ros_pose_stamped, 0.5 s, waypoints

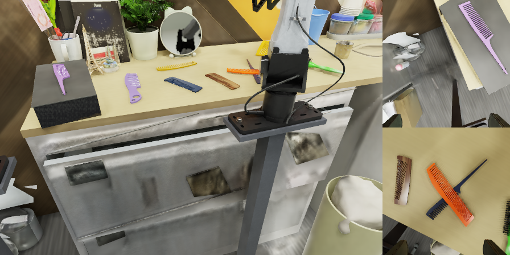R 256 -407 191, 19 13 -97, 45 -89 -3, 69. L 206 249 245, 36 -8 -93, -40 -91 -7, 81. Camera -386 9 302, 79 -26 -56, -31 -95 -1
right_pose: {position: {x: 0.2560, y: -0.4070, z: 0.1910}, orientation: {x: -0.966, y: -0.230, z: -0.107, w: 0.043}}
right_gripper: {position: 0.0692}
left_pose: {position: {x: 0.2056, y: 0.2493, z: 0.2448}, orientation: {x: 0.960, y: -0.208, z: 0.188, w: 0.003}}
left_gripper: {position: 0.0809}

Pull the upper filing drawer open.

right_pose: {position: {x: 0.2410, y: -0.4526, z: 0.0690}, orientation: {x: -0.859, y: -0.513, z: 0.005, w: 0.006}}
right_gripper: {position: 0.0564}
left_pose: {position: {x: 0.1364, y: 0.1352, z: 0.1648}, orientation: {x: 0.908, y: -0.392, z: 0.143, w: -0.032}}
left_gripper: {position: 0.0705}
